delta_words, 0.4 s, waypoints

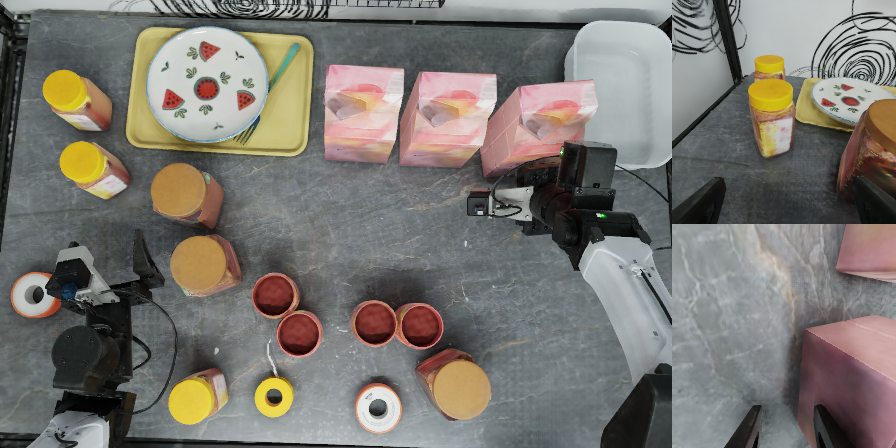R 313 837 192, -5 90 44, -8 -44 89, 38. L -318 757 86, -19 23 96, 98 -3 20, 90. Camera 865, 1 99 15, 100 -1 0

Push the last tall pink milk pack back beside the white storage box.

R left 15 up 21 away 43 tipaway 7 cw 7 tipleft 1 open 1
